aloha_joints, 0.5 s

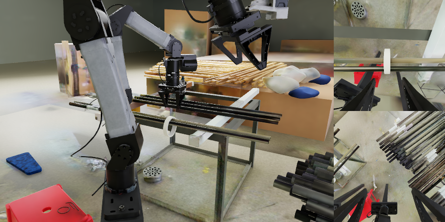R joints -12 76 97 -84 -6 -11, 269 -270 303, 46 1 -89, 1 -100 -1, 95. L joints 10 83 53 -60 0 -41, 226 270 64, -1 0 -100, 77 -64 0, 57. Camera 7 -765 354, 18 94 -29, 98 -19 0
[0.174, 1.451, 0.917, -1.043, 0.001, -0.707, 0.60, -0.208, 1.321, 1.692, -1.474, -0.104, -0.196, 1.00]

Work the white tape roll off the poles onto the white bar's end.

[0.178, 1.472, 0.839, -0.951, 0.001, -0.697, 0.51, -0.208, 1.321, 1.692, -1.474, -0.104, -0.196, 1.00]
